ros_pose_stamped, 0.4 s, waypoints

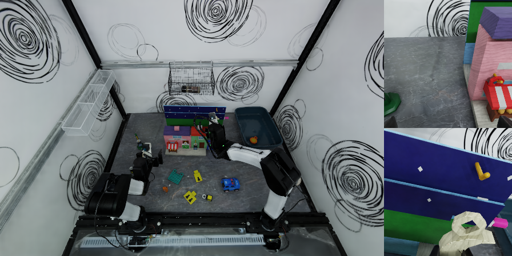R 468 -78 212, 97 -7 -24, -1 -97 24, 19. L 350 278 110, 97 -8 -24, -8 -100 1, 89. Camera -128 55 890, 64 0 -77, -1 -100 0
right_pose: {position: {x: 0.4677, y: -0.0781, z: 0.2122}, orientation: {x: 0.785, y: 0.071, z: 0.608, w: 0.097}}
right_gripper: {position: 0.0191}
left_pose: {position: {x: 0.3502, y: 0.2783, z: 0.1102}, orientation: {x: 0.787, y: -0.026, z: 0.616, w: 0.030}}
left_gripper: {position: 0.0890}

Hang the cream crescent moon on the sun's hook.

right_pose: {position: {x: 0.4738, y: -0.0816, z: 0.2381}, orientation: {x: 0.760, y: 0.044, z: 0.643, w: 0.080}}
right_gripper: {position: 0.0000}
left_pose: {position: {x: 0.3502, y: 0.2782, z: 0.1104}, orientation: {x: 0.787, y: -0.026, z: 0.616, w: 0.030}}
